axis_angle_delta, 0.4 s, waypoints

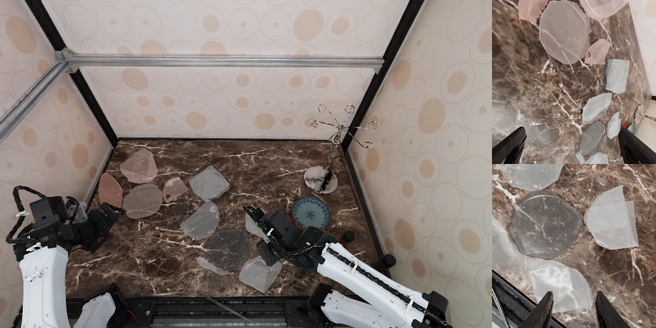R 167 -139 148, 37 29 -88, 61 -79 0, 39. L 215 326 186, 59 -24 -77, 55 -58 60, 94. Camera -114 -64 893, 63 -2 -78, 0 -100 2

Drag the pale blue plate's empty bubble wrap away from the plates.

right position: -6.2 12.2 -2.2; rotation: 0.18 -0.54 0.82 21.3; gripper: 4.0
left position: 0.0 0.1 0.0; rotation: 0.18 0.15 0.97 0.2; gripper: 9.5
